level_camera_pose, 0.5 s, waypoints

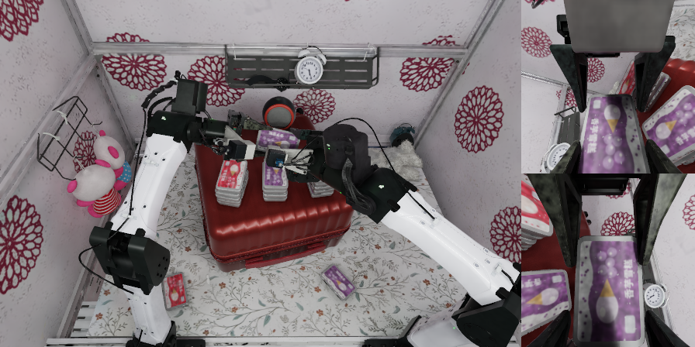R 77 490 487, -51 32 80, 21 -86 48, 70. L 15 478 493, 96 26 7, -20 86 -47, 59. Camera 879, 1 77 64, 100 -1 0
R519623372449532580521414548070 L504619373596526507480586453059

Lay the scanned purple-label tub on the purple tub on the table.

R519622372449531580521414547050 L504619373596527507480586453080
